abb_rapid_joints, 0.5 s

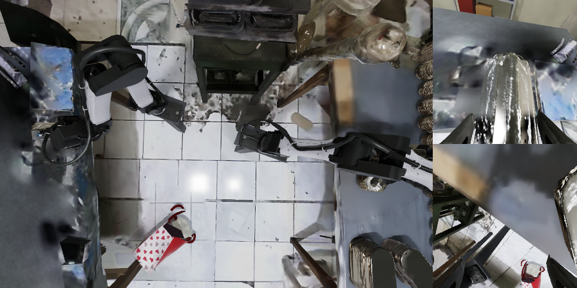R joints -87 117 106 -90 -20 -48, 72 -575 140, 34 18 -92, -59 -72 -36, 91. L joints 145 81 23 21 34 9, -219 499 81, -23 84 -49, 91 36 20, 67. Camera -122 -42 860, 7 0 -100, 34 -94 3
T_ROB_R: MoveAbsJ [-87.4,116.9,105.8,-89.9,-19.6,-48.0], vmax, fine, tool0;
T_ROB_R: g_MoveTo 91.0;
T_ROB_L: MoveAbsJ [144.9,80.7,23.5,20.8,34.1,8.9], vmax, fine, tool0;
T_ROB_L: g_MoveTo 67.4;

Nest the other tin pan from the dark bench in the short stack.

T_ROB_R: MoveAbsJ [-86.9,105.5,87.0,-90.7,-29.5,-29.1], vmax, fine, tool0;
T_ROB_R: g_MoveTo 91.5;
T_ROB_L: MoveAbsJ [144.5,62.7,17.5,9.2,50.0,2.9], vmax, fine, tool0;
T_ROB_L: g_MoveTo 26.9;
